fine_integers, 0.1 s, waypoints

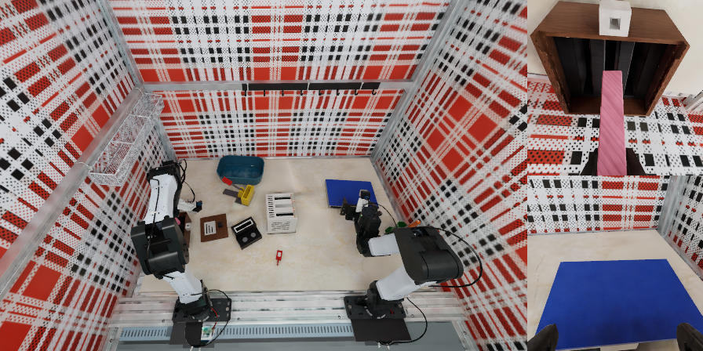R 382 -322 107, 96 -17 -24, -16 -99 6, 91. L 285 452 168, -7 39 -92, -98 -20 -1, 15. Camera -138 87 896, 65 -1 -76, -1 -100 0
38239,-32163,10724,23597,-1329,18408,9080,28512,45227,16752,-22082,17959,4458,1514

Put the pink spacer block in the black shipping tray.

38246,-32170,10740,23590,-1331,18410,9080,29418,44975,16508,-21678,18131,4164,0
